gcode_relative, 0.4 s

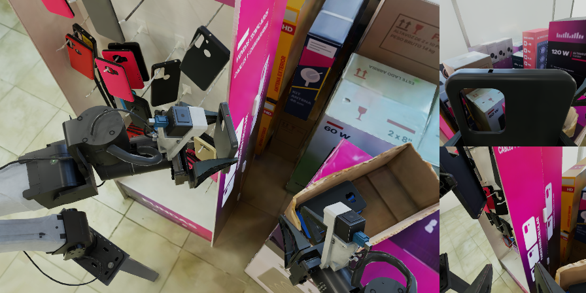R 242 -67 269, 53 82 -21, 78 -57 -25, 43. L 268 89 348, 73 -68 -9, -69 -72 -11, 74. Camera 65 -33 809, 37 24 -90, 54 -84 0

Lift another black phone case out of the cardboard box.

T1 G91 G1 X20.5 Y-19.1 Z-10.3 A-5.5 B9.7 C-11.9 S43.3
T2 G91 G1 X2.9 Y41.8 Z13.7 A3.5 B-4.2 C14.2 S57.7
